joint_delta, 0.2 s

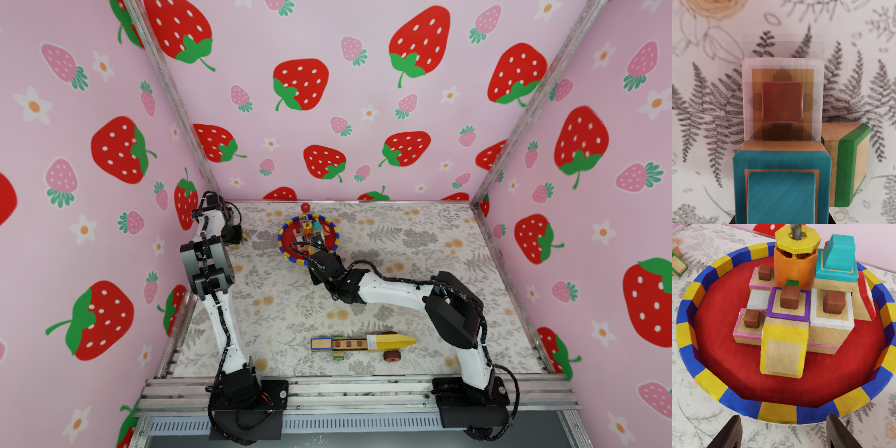R joints 58 119 83 -2 30 18, 365 123 130, 78 31 -54, 40 -91 5, 49. L joints 19 142 119 -53 2 9, 512 464 23, 25 4 -97, 16 -99 0, 31. Camera -114 86 904, 63 -2 -78, -2 -100 2

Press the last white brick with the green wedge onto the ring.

R500500500500500500501 L515399385506522613469
